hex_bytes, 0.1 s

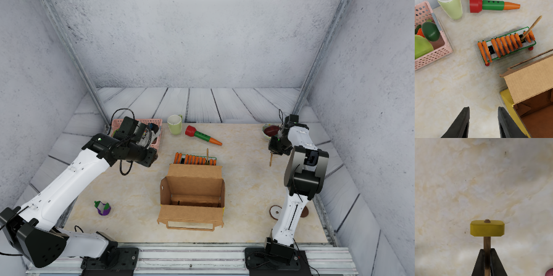R 335 780 600, -12 95 30, 92 22 -33, 7. L -213 611 449, 21 84 51, 90 4 -43, 34. Camera 875, 0 75 66, 100 -1 0

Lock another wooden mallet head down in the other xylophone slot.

7CA7497B286B7DA872FFF8A38757FE7EF8208299E6
